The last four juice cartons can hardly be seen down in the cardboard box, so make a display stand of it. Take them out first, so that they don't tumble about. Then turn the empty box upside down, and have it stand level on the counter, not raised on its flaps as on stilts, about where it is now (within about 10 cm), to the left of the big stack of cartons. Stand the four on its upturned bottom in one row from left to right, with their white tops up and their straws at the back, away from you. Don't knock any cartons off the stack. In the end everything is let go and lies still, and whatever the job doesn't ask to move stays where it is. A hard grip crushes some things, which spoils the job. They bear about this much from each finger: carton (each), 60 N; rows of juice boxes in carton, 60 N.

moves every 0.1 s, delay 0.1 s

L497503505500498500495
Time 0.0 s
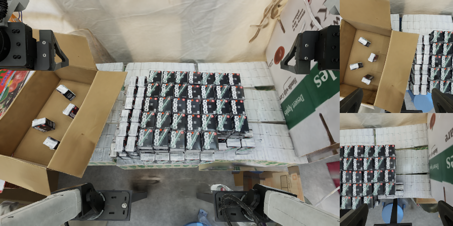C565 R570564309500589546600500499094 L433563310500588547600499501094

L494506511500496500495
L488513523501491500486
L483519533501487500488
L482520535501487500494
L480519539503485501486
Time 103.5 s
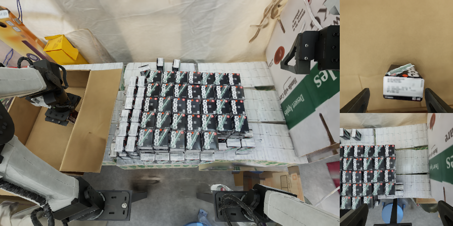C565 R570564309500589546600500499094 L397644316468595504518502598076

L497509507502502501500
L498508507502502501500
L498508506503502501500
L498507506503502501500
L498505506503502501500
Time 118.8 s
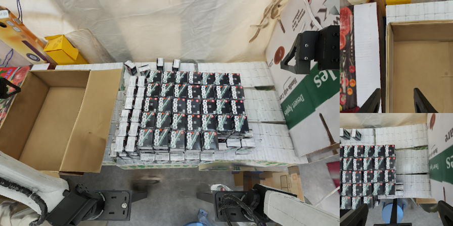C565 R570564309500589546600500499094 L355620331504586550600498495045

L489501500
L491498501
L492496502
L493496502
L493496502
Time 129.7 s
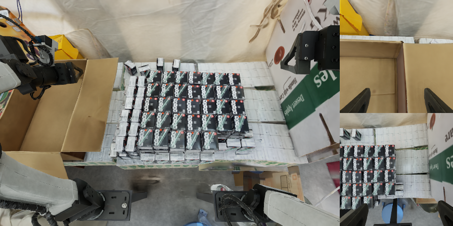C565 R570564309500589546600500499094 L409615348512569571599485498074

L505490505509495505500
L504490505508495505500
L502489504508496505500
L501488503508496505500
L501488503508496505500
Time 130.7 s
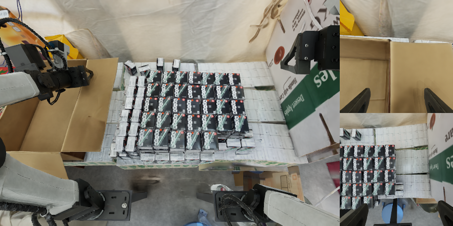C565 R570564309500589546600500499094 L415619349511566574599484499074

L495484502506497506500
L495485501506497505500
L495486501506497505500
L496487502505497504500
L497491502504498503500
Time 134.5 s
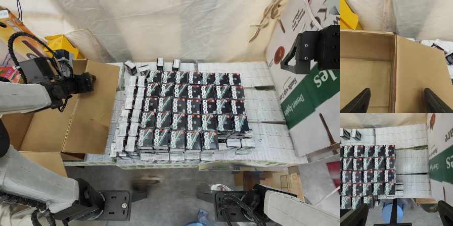C565 R570564309500589546600500499094 L414627350507562578599489501055

L500500500500500500460
L498500500500499500465
L497500500500499500475
L498499500500499501494
L496499501500499502494
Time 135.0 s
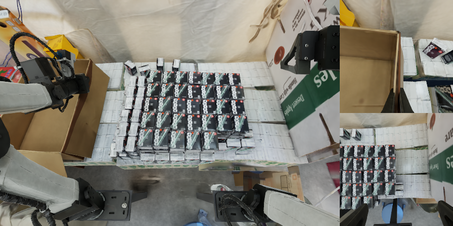C565 R570564309500589546600500499094 L415627350508563578599487500006

L497499501500499502494
L496499501
L497499501
L498499501
L498499501
L498499501
L497499501
L498499501
L498499501
L498499501
L497499500
L497499501
L498499501
hold
hold
L498499501
L498499501
L498499501
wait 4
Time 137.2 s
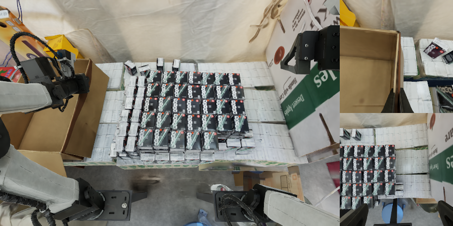C565 R570564309500589546600500499094 L415627350507563577599489500006

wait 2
L500492500501500498494
L500485500501500497494
L499464501501500492494
L498445501501500488494
L499425501502501480494
L503409503506501475494
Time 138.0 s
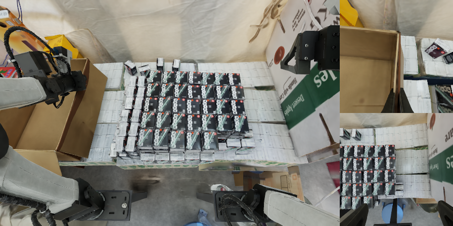C565 R570564309500589546600500499094 L411621350507567574599484505006

L511425502507503478494
L518433499506504474494
L522438496504505469494
L519433497504505464494
L517427500506504463494
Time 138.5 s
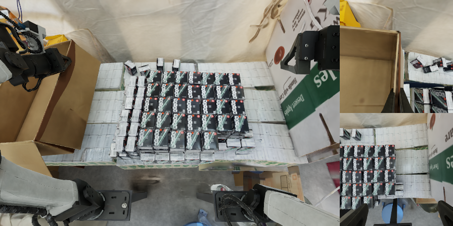C565 R570564309500589546600500499094 L409600352520562576592462507006

L519433501506505462494
L523443500504505461494
L524453499502506459494
L522459499501506458494
L519462499502506457494
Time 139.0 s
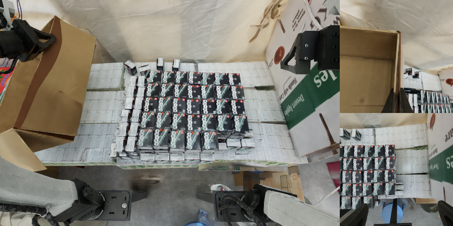C565 R570564309500589546600500499094 L409582355536549579575434507006

L518461500503506458494
L515461500504507458494
L512460502506507459494
L508462501507508460494
L506467499507508461494
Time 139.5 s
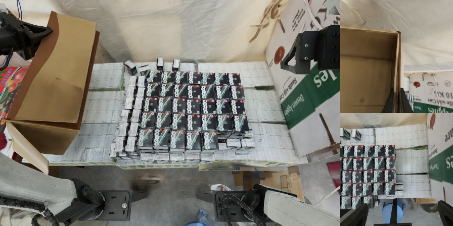C565 R570564309500589546600500499094 L409576357548532582545411509006

L505478496506509461494
L505488494504511461494
L504499492503512464494
L504504490503513469494
L508508487503513477494
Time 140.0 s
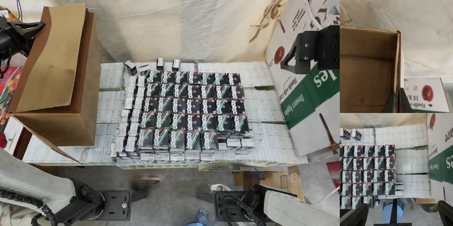C565 R570564309500589546600500499094 L404578361553507585508400504006

L512509485502513485494
L515508484502512490494
L515505484501512493494
L513508484499511494494
L513511485497510494494
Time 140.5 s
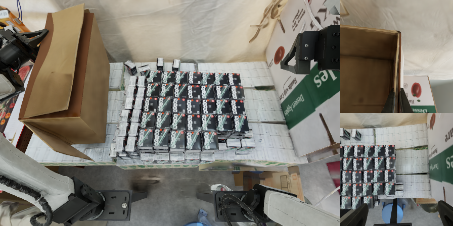C565 R570564309500589546600500499094 L403582361556497583499400497006

L512513485496509494494
L512516486495509495494
L512520486495509495494
L512522486495509496494
L512524486495509496494
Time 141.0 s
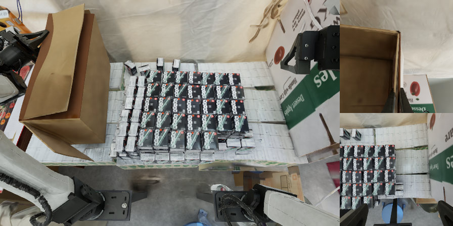C565 R570564309500589546600500499094 L403583361556495583496400497006

L512521486495509497494
L513517485496509497494
L513514485496509498494
L513513485496509498494
L513513486496509498494
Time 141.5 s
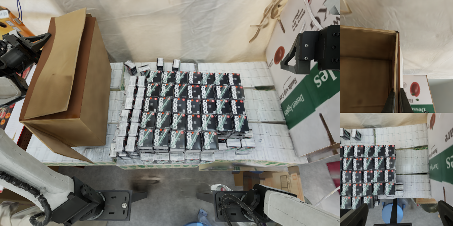C565 R570564309500589546600500499094 L403585361555496583496400498006

L513513486496509498494
L513513486496509498494
L513513487496509498494
L513512489495509497494
L514512490495510497494
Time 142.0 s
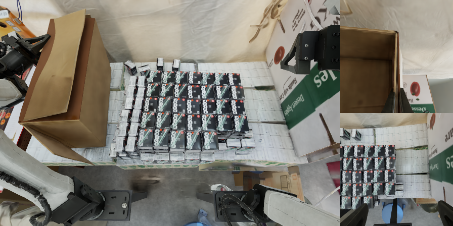C565 R570564309500589546600500499094 L403585359555495583496400496006

L514512491495510497494
L513511492495509498494
L512511493495508498494
L511511493495508498494
L511511493495508498494
L506513493495508498509
L501515493495508498500
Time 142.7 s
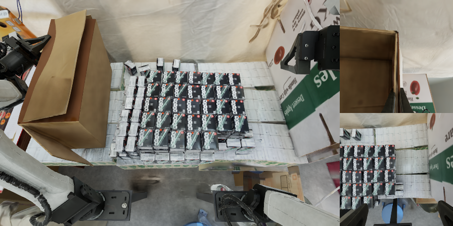C565 R570564309500589546600500499094 L403585359556495583496400496006

L493517493495508499514
L487519495495508499505
L482519498495507501509
L480518499495506503500
L479519500495506505513
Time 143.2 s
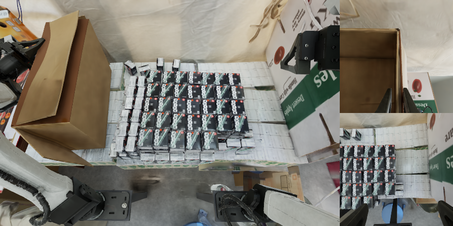C565 R570564309500589546600500499094 L396589357558498581500400497021

L476518501495505506509
L474514502496504507508
L474510501496503507500
L476506499497503506500
L478506497497503505500
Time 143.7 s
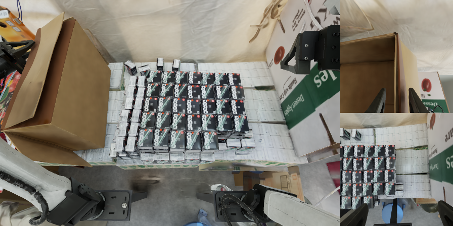C565 R570564309500589546600500499094 L384593358559507580513401499032

L482503493496503506500
L485499491496503507500
L496487486496503512500
L504477482495503517500
L514470479495503520500
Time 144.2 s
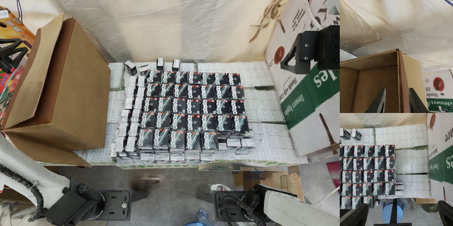C565 R570564309500589546600500499094 L376590357558518580532405498032

L517466479495503522500
L520467477494502522500
L522454477496502526500
L525441478500502530500
L527437478502502531500
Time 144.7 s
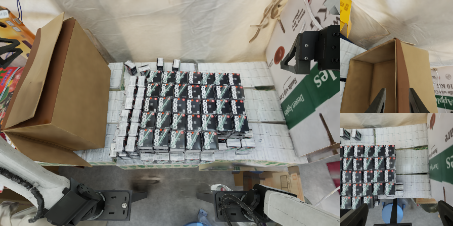C565 R570564309500589546600500499094 L379585351551539577557418504032

L531446479501503530500
L532460480499502528500
L531472480497501527500
L530475480497501528500
L528471482500501531500
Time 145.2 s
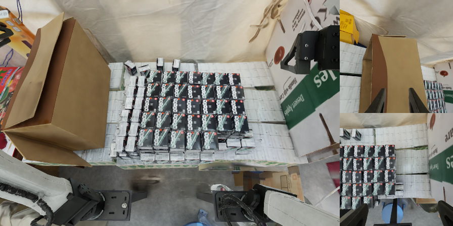C565 R570564309500589546600500499094 L390574344537557573581442503032

L527468483502500532500
L527469483503500533500
L525469484503500533500
L522471485503499533500
L520472485503498533500
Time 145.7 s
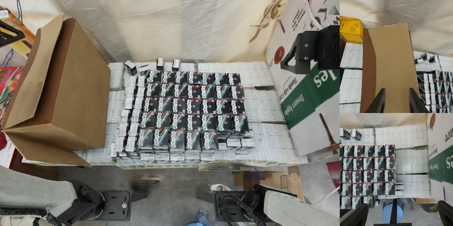C565 R570564309500589546600500499094 L402569338518568571597475500032

L519474484503498532500
L518474484504497532500
L516476485504497533500
L514478485505496533500
L511480487505495533500
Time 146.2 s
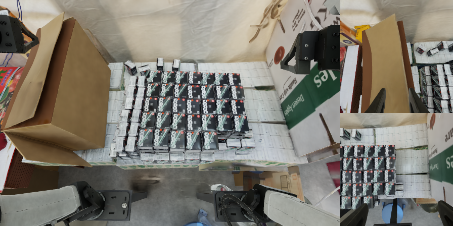C565 R570564309500589546600500499094 L414568332495573568599511496032

L508481487506494532500
L506482488507493532500
L505482488507493532500
L504483490508492532500
L502484491509492532500
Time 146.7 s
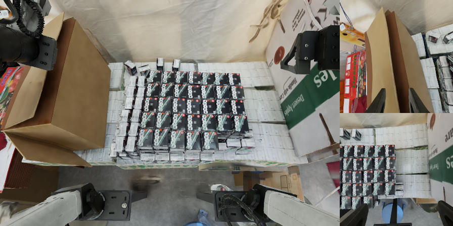C565 R570564309500589546600500499094 L423573328471569567589545491032

L501485491510491532500
L500485490511491532500
L496477493512491523500
L494474494513491520500
L495472495513491518500
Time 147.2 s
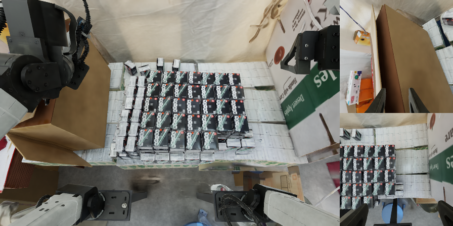C565 R570564309500589546600500499094 L427579325452558566570570489032

L499478493512493518500
L500478494511494513500
L497476494512493511496
L497474495512493510500
L499477494511494510500
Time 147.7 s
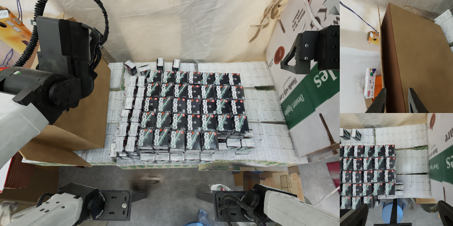C565 R570564309500589546600500499094 L429580324440547565556583492030

L500480494510495509500
L500481494510495509500
L500480494510495507500
L498478495510495505500
L497477496511495502500
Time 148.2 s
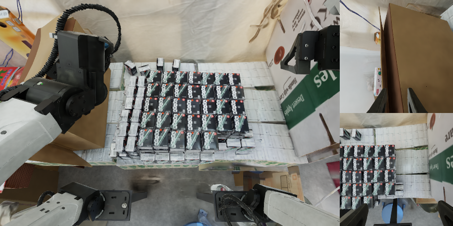C565 R570564309500589546600500499094 L430581323435538565545589492029

L496478497510496501500
L497480497509496500500
L498480496509497499500
L498480496509497499500
L498481497508497499500
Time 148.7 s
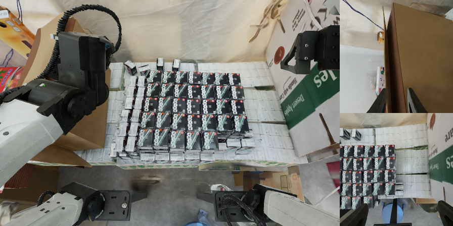C565 R570564309500589546600500499094 L430579323433535565543590496029

L499486498507498499500
L500491500504498499500
L500495501503499498500
L500496501
L500497501
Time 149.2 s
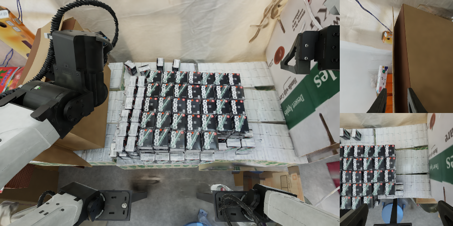C565 R570564309500589546600500499094 L429577322432532566543590501029

L500497501
L500497501
hold
hold
L501502500
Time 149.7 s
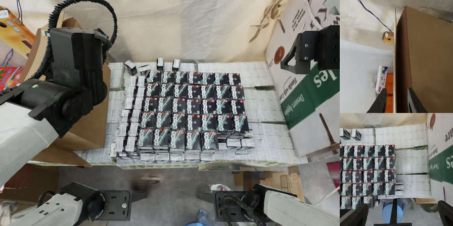C565 R570564309500589546600500499094 L429575323432531566544590503029

L501502500
L501502500
L500502500
L500502500
L500502500
L501502500
L501502500
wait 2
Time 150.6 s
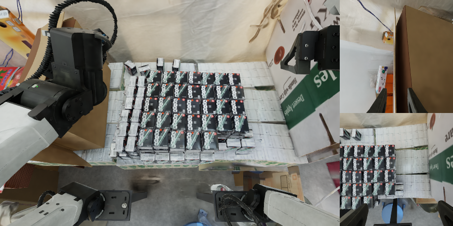C565 R570564309500589546600500499094 L429576323432532566545589502029

hold
L490505504500499501500
L479509507500498502500
L472512509500497503500
L474516510499497503500
L481516511498499503500
L489514510
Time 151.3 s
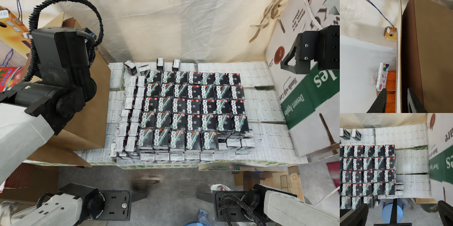C565 R570564309500589546600500499094 L420577324428531562543590506029

L491514508
L491515507
L490516506498500502500
L490517506
L492516506
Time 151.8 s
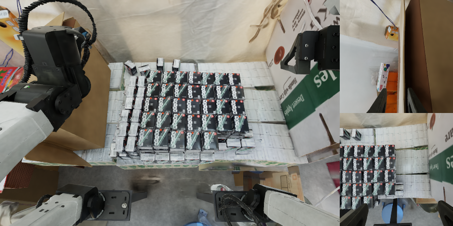C565 R570564309500589546600500499094 L417578326428530562543590506029

L491515506498500502500
L491515505
L493515504
L496514503
L499513503
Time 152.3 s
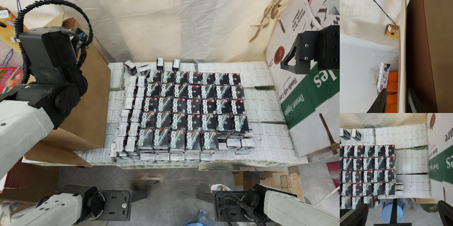C565 R570564309500589546600500499094 L414579327427530561542591506029

L499513503
L499513502
L499513502
L499511501
L499506501
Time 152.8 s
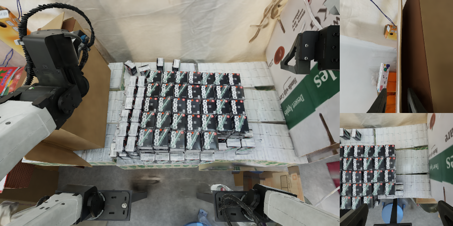C565 R570564309500589546600500499094 L414582327427530561541591504029

hold
hold
hold
hold
hold
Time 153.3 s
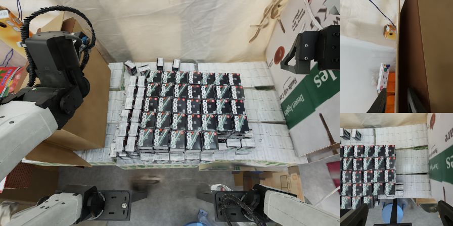C565 R570564309500589546600500499094 L414582328427530562541591505029

L499501499500499500471
L499501499500499500471
L499501499500499500490
hold
hold
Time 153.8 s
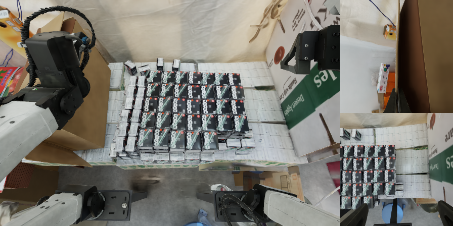C565 R570564309500589546600500499094 L414582328427530562541591505003

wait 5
L495499499499500498498
L490498499499500495498
L476494500500500489498
L466491500500500483498
L473493499499501484498
L475495499499503483498
L476495501500505482498
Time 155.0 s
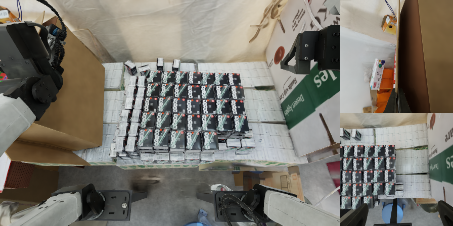C565 R570564309500589546600500499094 L401580326428538558552585509003

L474496502500506482498
L473498502500507481498
L473499502501508481498
L474499502501508481498
L474501502501508480498
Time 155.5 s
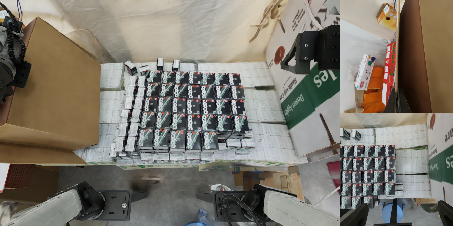C565 R570564309500589546600500499094 L383580324438552558570570513003

L474503503502508479498
L477503502502508480498
L478507502502509479498
L479509502503509478497
L484509503503509480498
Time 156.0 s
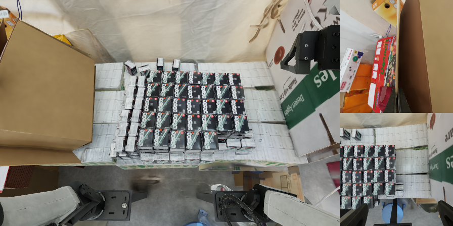C565 R570564309500589546600500499094 L366584322451563559584551515003

L487514503503510478498
L489517503504510476498
L496515505504511478498
L500522505504511476498
L503526505504512474498
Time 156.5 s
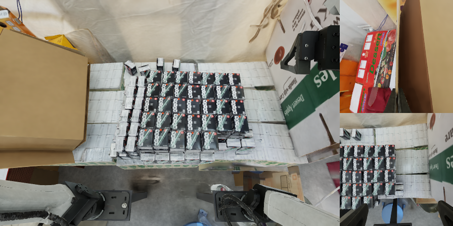C565 R570564309500589546600500499094 L353590319463570561593533518003

L509523507504512477497
L514529507504512475497
L516531507504512475497
L517522509505512478498
L518525508505511478497
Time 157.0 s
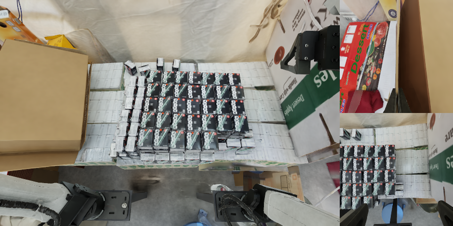C565 R570564309500589546600500499094 L347605319484575564599508515003

L518525507505511478498
L516525508505510478498
L515524508505510479497
L516518506505508482497
L516513506505508484497
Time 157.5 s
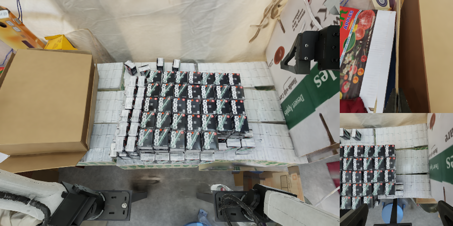C565 R570564309500589546600500499094 L346618319500575566599489512003

L515506506505508487497
L513501507505507489497
L513497506505506490497
L513496506504506491497
L512498506505506490498
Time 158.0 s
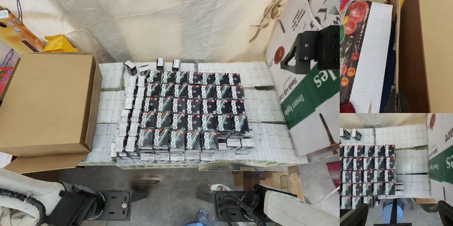C565 R570564309500589546600500499094 L346624319508574567598480510003

L511501505505506490498
L511503505505505489498
L511503505504505490498
L512501506504505491498
L512498506504505492498
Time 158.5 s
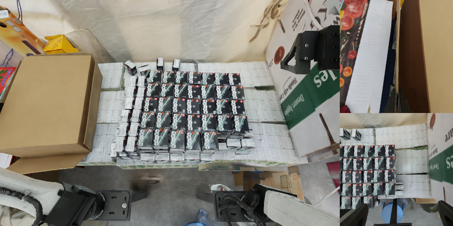C565 R570564309500589546600500499094 L344628319512573567596475510003

L512498506504505493498
L511499506504505493498
L511500506504505492498
L510502506504505492498
L511502505504505492498
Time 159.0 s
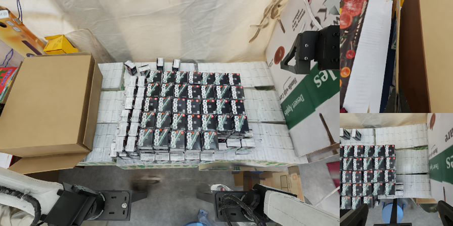C565 R570564309500589546600500499094 L344629319514572568596473509003

L512501505503505493498
L512499505503504494497
L512499505503504494498
L512499505502504495498
L512499505502504495498
